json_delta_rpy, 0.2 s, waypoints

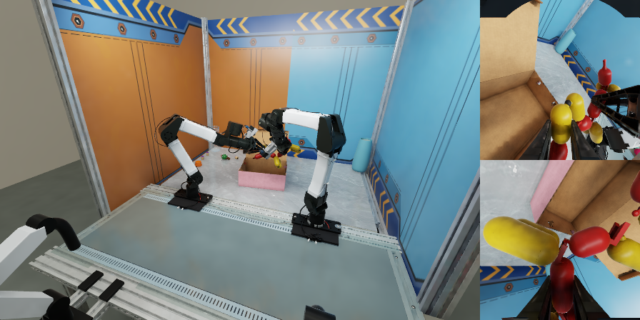R 227 -105 231, 57 -11 -81, 61 72 33, 25. L 249 12 225, 52 -80 -30, -53 -58 62, 25. Camera -828 -270 634, 86 33 -39, 36 -93 0

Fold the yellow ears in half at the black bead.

{"right": {"position": {"x": 0.0, "y": 0.3, "z": 0.0}, "rotation": {"roll": 0.1, "pitch": 0.0, "yaw": -0.1}, "grip": 0.00}, "left": {"position": {"x": 0.5, "y": 0.0, "z": 2.7}, "rotation": {"roll": -0.2, "pitch": -0.6, "yaw": 0.0}, "grip": 0.17}}
